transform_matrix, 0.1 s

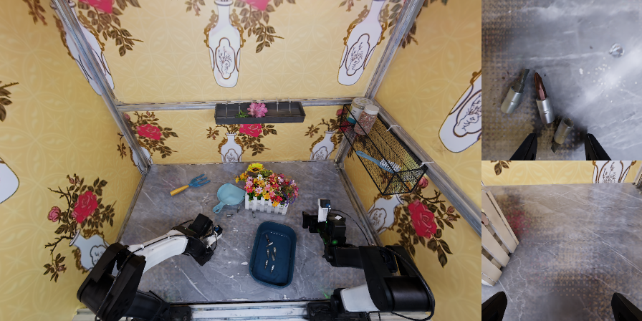R 350 -307 83, 90 1 -43, 0 -100 -3, 93. L 214 176 17, 12 -12 -99, -70 -71 0, 42. Camera -104 13 892, 70 0 -71, -2 -100 -2
right matrix: 0.430 -0.004 0.903 0.350 -0.032 -0.999 0.011 -0.307 0.902 -0.034 -0.430 0.083; gripper: 0.093
left matrix: 0.702 -0.703 0.116 0.214 -0.693 -0.711 -0.116 0.176 0.164 0.001 -0.986 0.017; gripper: 0.042

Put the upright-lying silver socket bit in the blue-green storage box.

right matrix: 0.430 -0.004 0.903 0.350 -0.032 -0.999 0.011 -0.306 0.902 -0.034 -0.430 0.084
left matrix: 0.693 -0.710 0.123 0.214 -0.700 -0.704 -0.119 0.175 0.171 -0.003 -0.985 0.013
